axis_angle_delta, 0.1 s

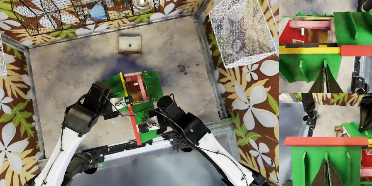R 160 -78 226, -3 72 -69, 100 5 1, 5. L 269 22 227, 3 -42 -91, -100 -6 -1, 5. Camera 248 -70 867, 8 -2 -100, -21 -98 0

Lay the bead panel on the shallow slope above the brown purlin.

right position: 0.6 0.0 0.0; rotation: 0.37 0.17 0.91 0.3; gripper: 0.0
left position: 0.0 0.0 0.0; gripper: 0.0
